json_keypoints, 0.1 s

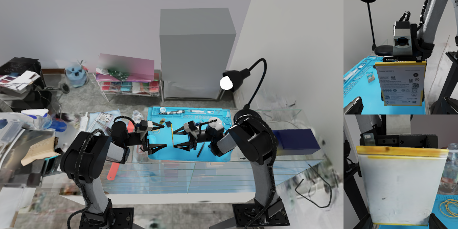R 304 23 97, -8 100 -3, 99 8 -7, 65. L 303 77 138, 10 -99 -3, -99 -10 5, 93. Camera -80 43 888, 55 -1 -84, -3 -100 -1
{"right": {"points": [314.2, -96.4, 100.5, 261.9, 19.7, 99.4, 346.7, 26.5, 93.7]}, "left": {"points": [291.3, 196.6, 141.4, 246.8, 71.6, 140.8, 359.3, 82.8, 135.1]}}

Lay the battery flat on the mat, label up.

{"right": {"points": [314.0, -101.5, 108.1, 268.8, 15.5, 107.7, 341.8, 20.8, 106.6]}, "left": {"points": [293.7, 193.7, 145.3, 246.0, 69.9, 145.0, 358.9, 78.2, 143.3]}}
